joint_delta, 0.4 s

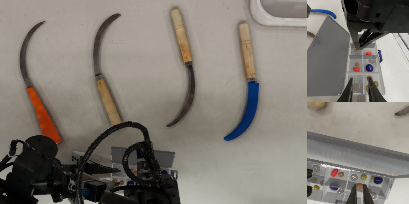R joints 69 101 60 -41 14 58, 152 -16 36, 26 3 -97, 18 -98 2, 9. L joints -30 92 15 27 52 46, 156 63 33, -6 -88 -47, -100 8 -2, 24. Camera 277 0 676, 7 -3 -100, 0 -100 4

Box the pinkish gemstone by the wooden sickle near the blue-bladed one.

R505498502504515503494 L498496499491492498501
